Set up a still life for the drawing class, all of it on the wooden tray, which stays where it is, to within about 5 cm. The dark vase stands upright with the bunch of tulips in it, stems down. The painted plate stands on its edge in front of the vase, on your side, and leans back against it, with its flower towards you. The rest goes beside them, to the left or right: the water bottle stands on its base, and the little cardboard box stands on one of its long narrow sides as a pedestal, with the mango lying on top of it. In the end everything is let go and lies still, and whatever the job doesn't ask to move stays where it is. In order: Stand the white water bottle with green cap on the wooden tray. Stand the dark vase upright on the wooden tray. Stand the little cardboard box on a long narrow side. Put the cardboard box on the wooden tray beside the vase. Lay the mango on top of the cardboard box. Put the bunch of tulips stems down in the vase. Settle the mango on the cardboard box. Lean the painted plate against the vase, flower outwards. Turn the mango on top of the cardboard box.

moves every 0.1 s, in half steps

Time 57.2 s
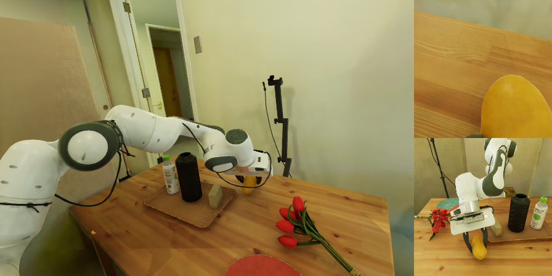C516 R535612441520582554594500465056e420526356

R465392485
R429404472500498500490
R403420465
R380456455499498498490
R373476453499498498490
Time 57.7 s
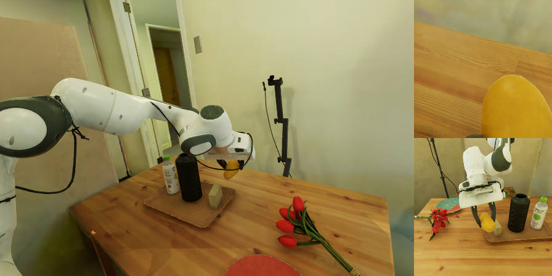C516 R513591434519582554594501467056e405509342

R385514456
R405532461499498498490
R442540475
R463534486
R486516496
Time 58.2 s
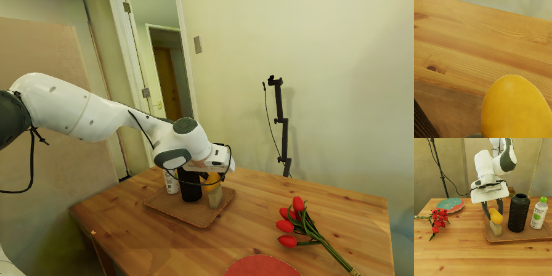C516 R496599427518582554595500467056e397503330

R494504499
R498496501
hold
hold
hold
R496508498
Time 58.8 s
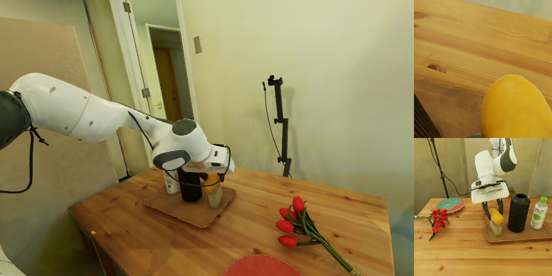C516 R495599427518582554595500468056e396503330

R498518497
R500524497
R503522500
R501516502
R501512502
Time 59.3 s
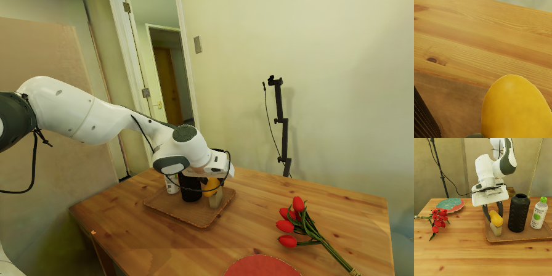C516 R495604426518582554595500468056e397504332

R503508500
R503504500
R503500500498500501523
R503500500498500501523
R503502500500500500515
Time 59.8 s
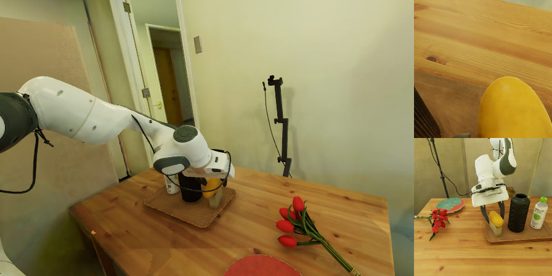C516 R495604426518582554595500468077e397504332

R502502499
hold
hold
hold
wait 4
R497476492
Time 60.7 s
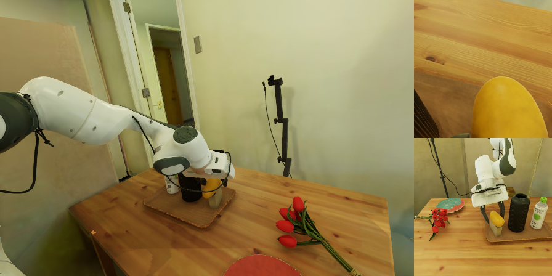C516 R495604426519582554595500468078e397504331

R494452487
R493430478498498501500
R493430475496494501500
R514420460488486502500
R534408450484480500500
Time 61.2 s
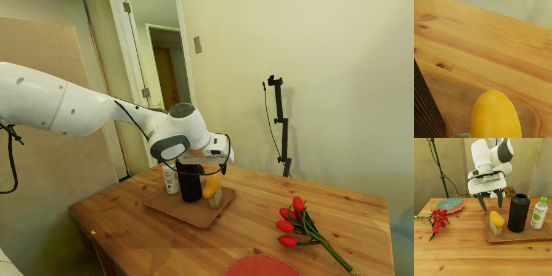C516 R496585419515585551597498475078e393501322

R560410431483480501477
R567426426483480501477
R577450423483478501488
R585456420484478500500
R586468416486480501500
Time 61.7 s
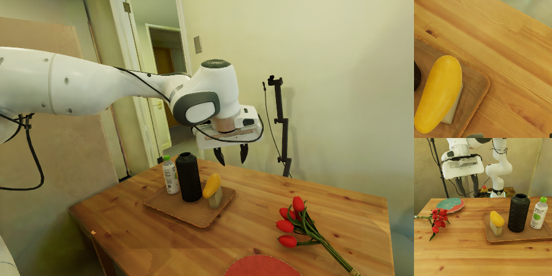C516 R515568397508591540600495494056e400503324

R586476416486480501500
R588490415486478501500
R589498416487480500500
R588512415488480502500
R586518416487478500500
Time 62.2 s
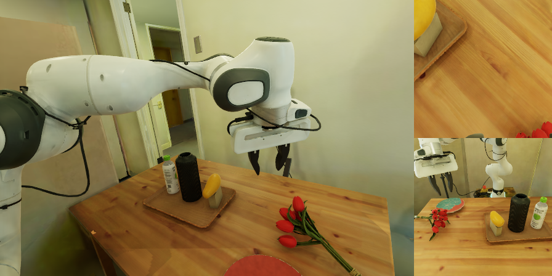C516 R538568373501596528599495512056e418513333

R585532417486478501500
R583540421487480500500
R578556428487478500500
R575566430486478498500
R560576444486480498500
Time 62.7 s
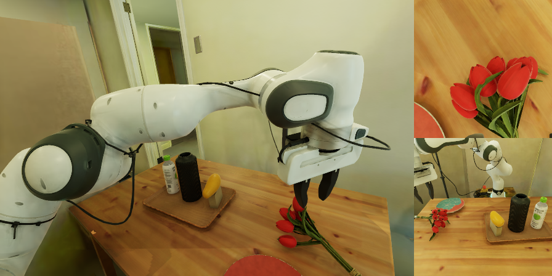C516 R558583351498599515595498531056e440531333

R551580455487480500500
R532568472490482500500
R523554484492486499500
R509522498496494498500
R502504503
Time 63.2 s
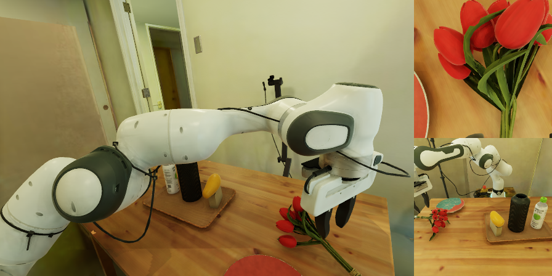C516 R564596345497600507591500541056e447541332

R498498504
hold
R501502504
R501500504
hold
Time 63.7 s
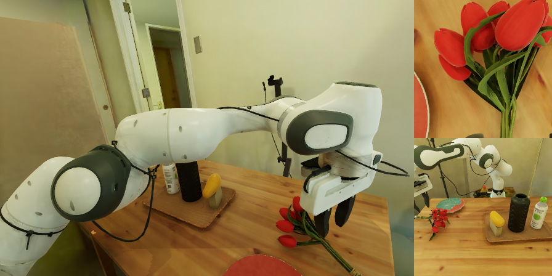C516 R564596345497600507591500541056e446539332

hold
R498502497506500498500
R495504494511500494500
R490504487523502490500
R487504490530504486500
R487506487528504488500
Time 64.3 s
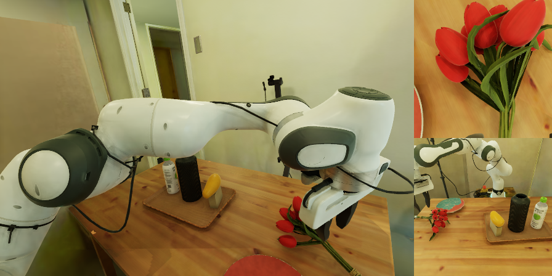C516 R563597342505597523592486538056e440530331

R488508489523504490500
R496504501513502494500
hold
R499500506
R500500503
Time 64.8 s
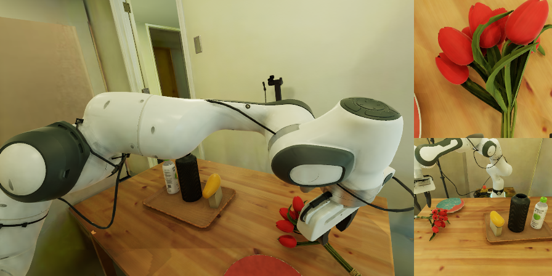C516 R562597342509595531591480535056e436525329

hold
hold
R500516513
R497532525
R499548531
R501548527
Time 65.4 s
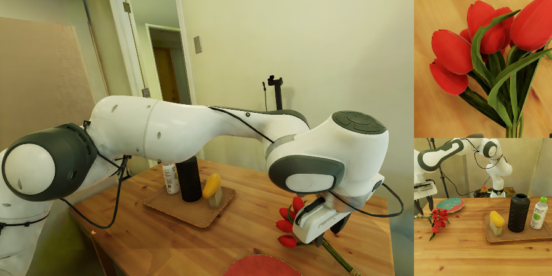C516 R562604346508595531591480536056e437526330

R504542518
R504538512
R503528510
R503518508
R502504503499500498460
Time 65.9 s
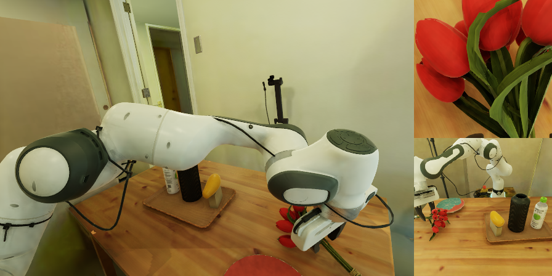C516 R562612349509595531591480535048e438528332

R500500500499500498460
R500500500500500500460
R497502500500500500477
R499500498500500500483
R499500498500500500484
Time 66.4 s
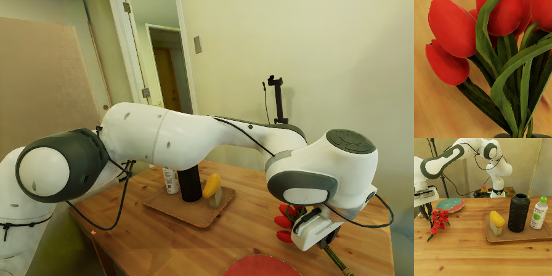C516 R562612349509595531591480535016e438528332

R500500500500500500484
R500500500500500500485
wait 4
R498474501
R498448501
R482426517511496507490
R465430530523494513490
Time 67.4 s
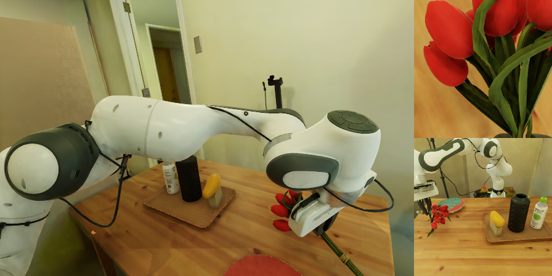C516 R560601352506593536591481536015e436525331

R444434552530492515490
R430432566528492513490
R417428582527492514490
R419432578527494514490
R419436572526494513490
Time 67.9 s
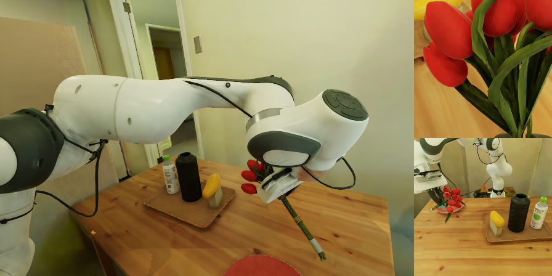C516 R541583370491581558591483538015e427517327

R420436574524494514490
R417432576522494515490
R420434576522492515490
R420434574523494513490
R420432574521494514490
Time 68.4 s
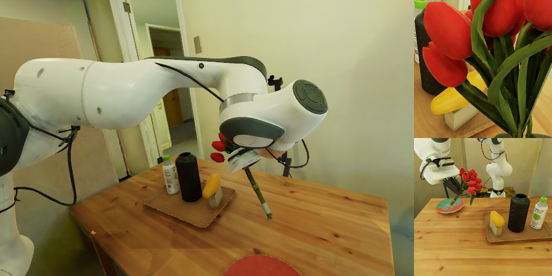C516 R519566391477564573590486541015e417510325

R420432574521494514490
R420432574522494515490
R422432572521496517490
R419430572520494515490
R422426575520494515490
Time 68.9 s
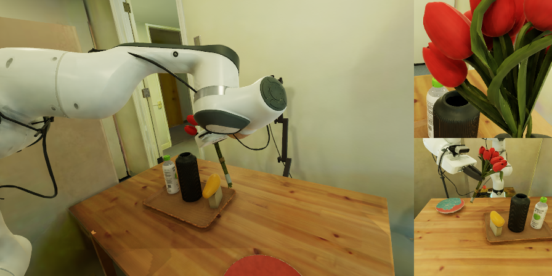C516 R498547410464545582589491544014e407505324

R423430574521494517490
R422430572521494517490
R421428571521494517490
R420428574522494518490
R423430574523494520490
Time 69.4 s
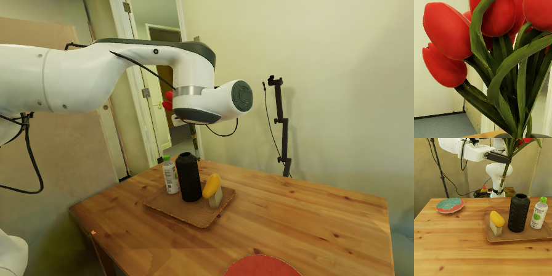C516 R477528430454521586587495548014e399503323

R431446568522494521490
R436456561522492521490
R462488536518494516490
R482514517514496512490
R498516501507498505490
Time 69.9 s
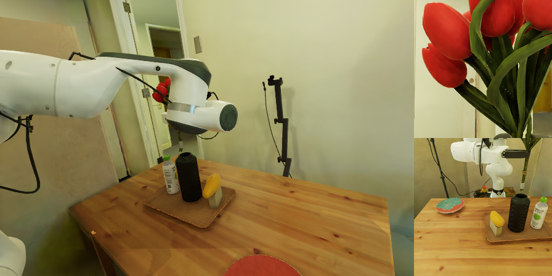C516 R466524440448500585585500552014e398503325

hold
R500490500
hold
hold
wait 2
R502522506502496493490
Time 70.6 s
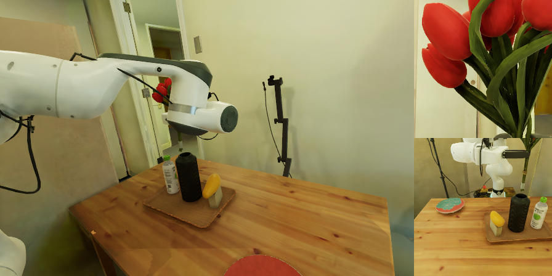C516 R465524440447500585585499553014e398503325

R503546510504492486490
R502566509504494492490
R501564502
R498560497
R499562498
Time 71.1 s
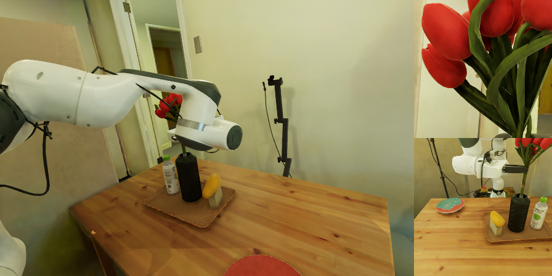C516 R466540442445502583583494555014e403505328

R500568500
R500568500
R499564498
R499566498
R499566498
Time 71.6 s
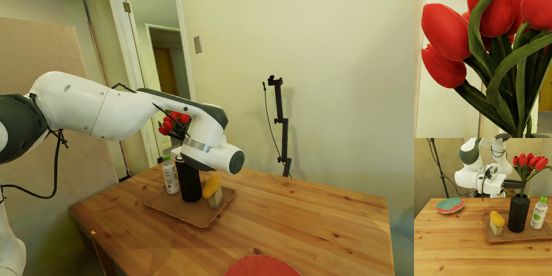C516 R466558442445501583583494555014e408507331

R500564500
R500546500
R499534498
R499512498500500500526
R499502498500500500526
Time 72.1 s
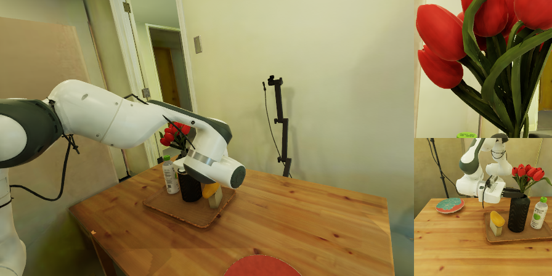C516 R466568442445501583583494555028e411509334

R500498500500500500519
hold
hold
hold
hold
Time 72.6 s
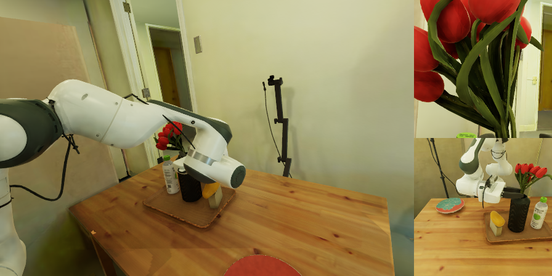C516 R466568442445501583583494555038e411509334

R500500500500500500540
R500500500500500500540
R500500500500500500526
R500500500500500500507
hold
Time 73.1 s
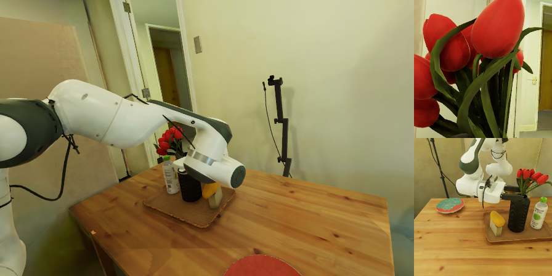C516 R466568442445501583583494555078e411509334

hold
hold
hold
hold
hold
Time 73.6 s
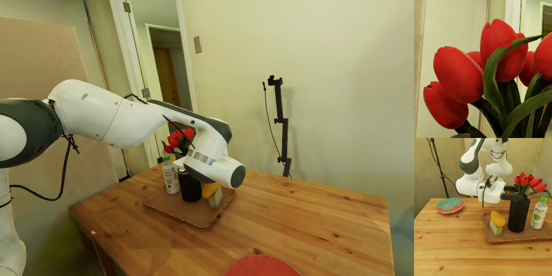C516 R466568442445501583583494555078e411509333

hold
R514500479
R528498458
R540498438
R541498439
R539502443
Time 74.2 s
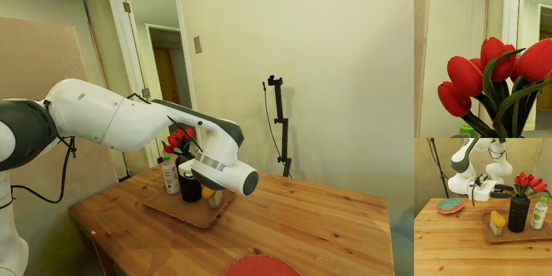C516 R474567429445501584583494555078e413509331

R539502443
R535510454486514498500
R531520468475530497500
R515530490466544496500
R507536499463546499500
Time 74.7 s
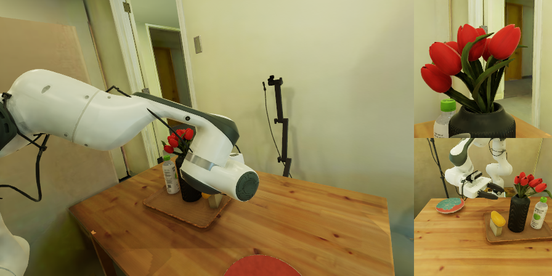C516 R482572420466519592594502534078e404505325

R511548507463548499500
R512544508463548499500
R514544504462548497500
R512540503462548497500
R514538502465546497500
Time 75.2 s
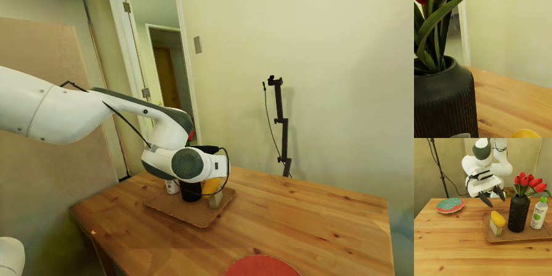C516 R486583421507550586599505489078e388500319

R514538499466542499500
R515534496473532498500
R515532496479524499500
R510520497490512500500
R504508499
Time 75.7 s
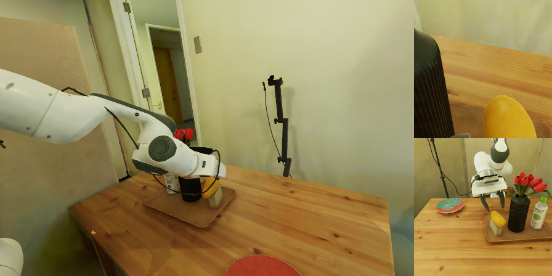C516 R489591420525565572594501467078e386500321

R503494500
hold
hold
hold
R510506528499498498500
R519514556499494498500
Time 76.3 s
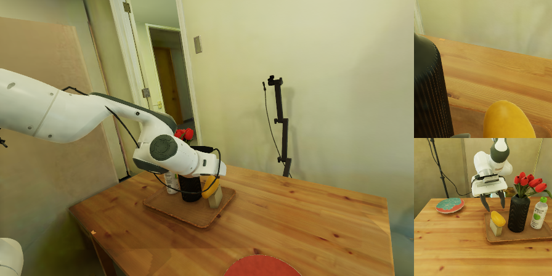C516 R489590424524564573595500468078e387501323

R522534554
R517548528
R504546502
R500542503
R501534502
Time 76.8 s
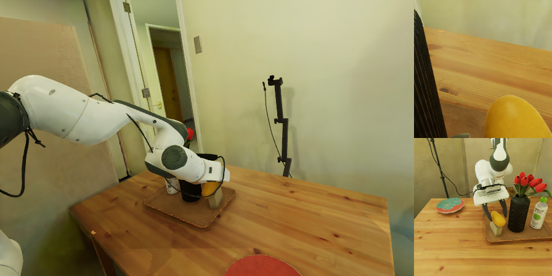C516 R491602429523565573595500469078e395503330

R504524502
R504506502502500499468
R501502502502500499468
R500502500500500500481
R500502500500500500490
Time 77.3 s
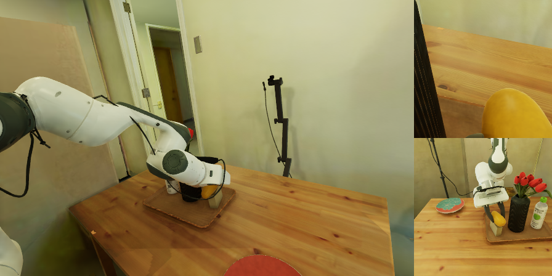C516 R492603429524564573595500469056e397503331

R500502500500500500491
R500502500500500500491
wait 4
R503496500500500503490
R504492499502500506490
R510490497505500516490
R515490493510502525490
R521494491510500528490
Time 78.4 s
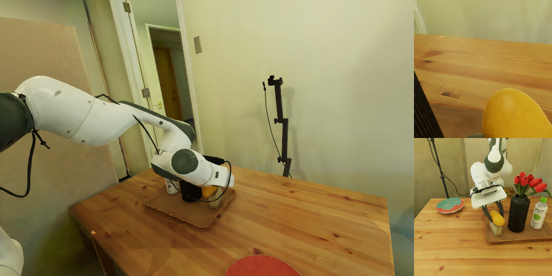C516 R494602428516563576594515469056e398504330

R519498492511500527490
R510500497505500516490
hold
R497496502
R497498502
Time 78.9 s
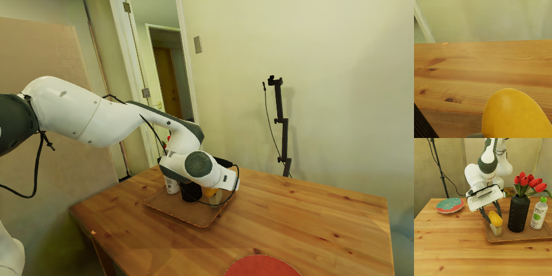C516 R496602428510561578592524470056e401504331

hold
hold
hold
hold
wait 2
R500500500498500494490
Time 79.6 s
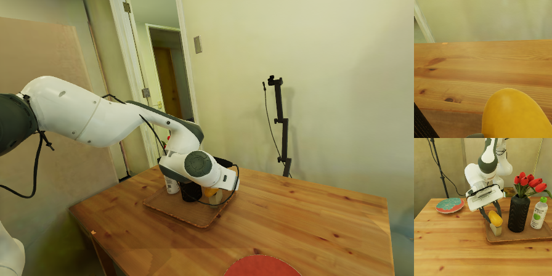C516 R496602427510562578592524469056e401504330

R502502499496500488490
R500504500496502488490
R498504501498502491490
R500504500
R500504500
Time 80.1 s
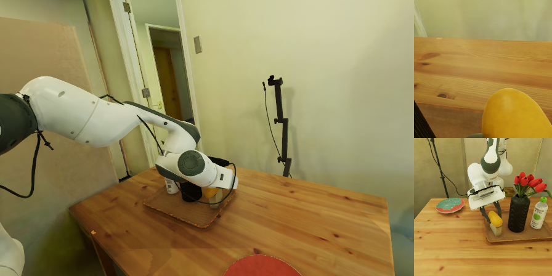C516 R496603427515563576593516468056e400504331

hold
hold
R500502500500500500514
R500502500500500500505
hold
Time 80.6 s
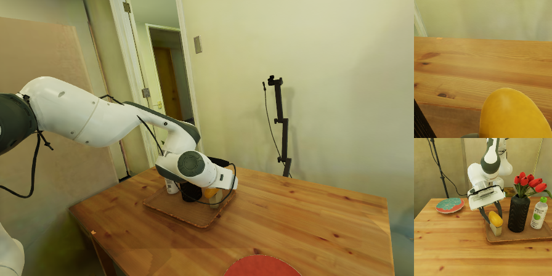C516 R496603427515563576593516468062e400504331

hold
hold
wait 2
R501500502500500500505
R501500502500500500505
hold
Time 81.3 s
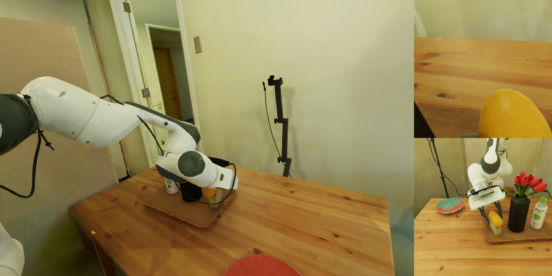C516 R496603427515563576593516468065e400504331

hold
hold
hold
R500500500500500500514
R500500500500500500514
R500500500500500500507
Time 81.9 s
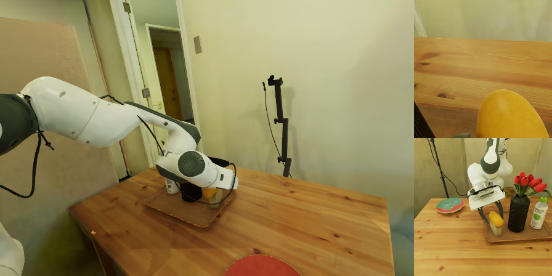C516 R496603427515563576593516468078e400504331

hold
hold
hold
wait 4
R498476488
R495452478
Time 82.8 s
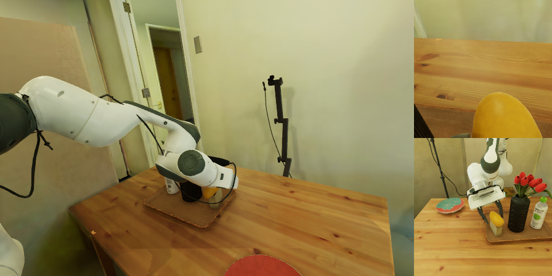C516 R496600426516563576593516468078e398504330

R491432466494504499500
R489434463490506500500
R493446462477514500500
R499454460469522499500
R501464453465526497460
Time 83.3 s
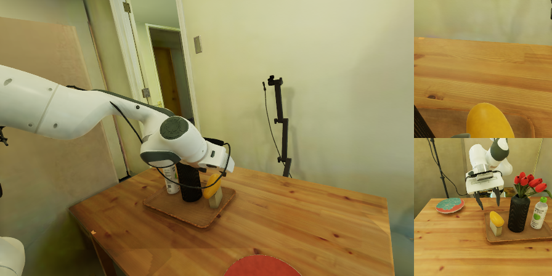C516 R496585417525574563589508454071e387500321

R502470448468524498460
R510476428464526500460
R510476423462528500477
R511484407455532498490
R513490398452536497500
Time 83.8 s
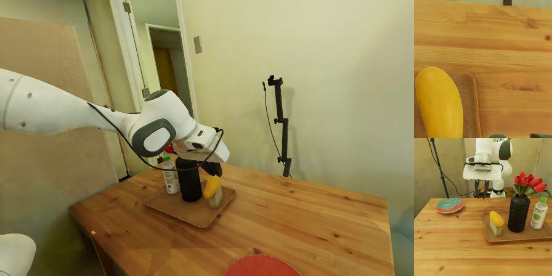C516 R498579397538589526574488434022e377500320

R516506388451538496500
R515514391452536495500
R515534394453536496500
R516544395452536497500
R518562404451536496500
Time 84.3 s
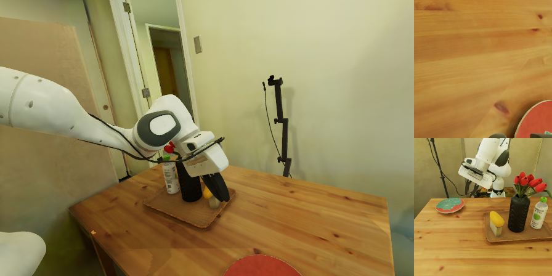C516 R502587369540588473549455426022e379501324

R517576409452536495500
R512588429457532494500
R512590442459530497500
R510576464469524496500
R509558480476518496500
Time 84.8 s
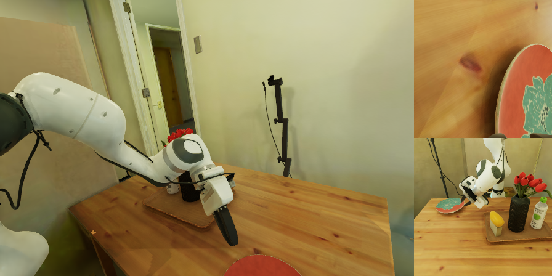C516 R504609353530571436529429435022e402504328

R505520493488508497500
R499500498494502499500
R502490499
R499496496
hold
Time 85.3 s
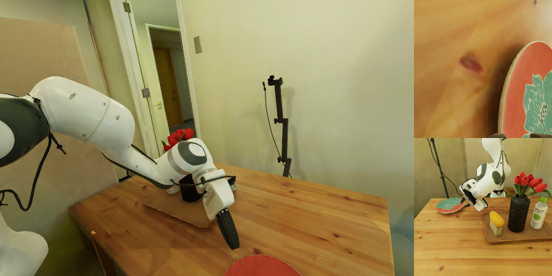C516 R504610352529568433528427438022e407506328

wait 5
R503522490
R506546485
R513548477
R514528476
R514508476
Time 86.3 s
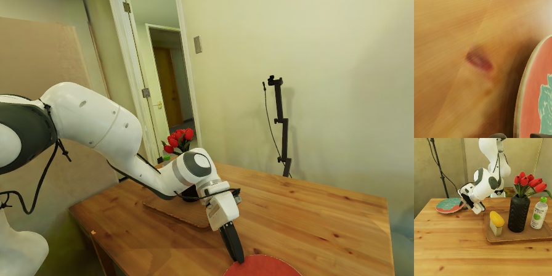C516 R506618347529568433527427438022e411507327

R510512477
R509514480
R509512485
R505506493
hold
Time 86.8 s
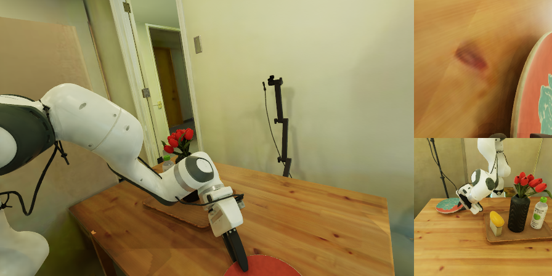C516 R508620344529568433528427438022e412508326

R500502500502500499477
R500502500502500499477
R502500499500500500489
R502502499500500500489
R502502499500500500489
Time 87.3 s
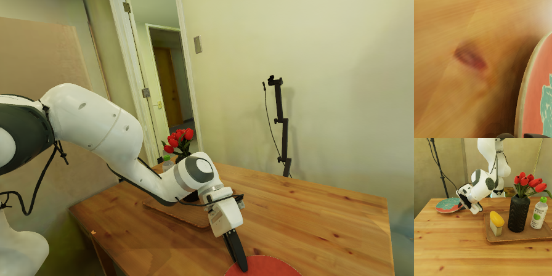C516 R508620344529568433527427438011e411507326

hold
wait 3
R500482503
R500460503
R498442501
R497440500500500500490
